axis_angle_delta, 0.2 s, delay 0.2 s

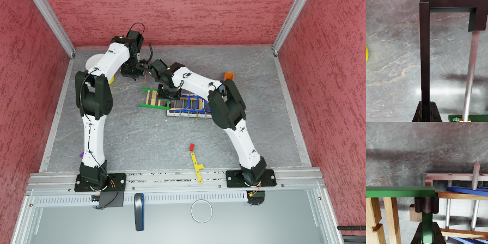R 365 29 62, 21 9 -97, -9 -99 -11, 12. L 472 186 95, 19 7 -98, -7 -99 -8, 8. Camera -195 -17 917, 46 -2 -89, -3 -100 0

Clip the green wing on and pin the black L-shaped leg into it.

right rotation: -0.95 0.31 -0.02 0.1; gripper: 0.0
left position: 0.4 -0.2 -2.3; rotation: -0.40 -0.71 -0.58 2.6; gripper: 0.0
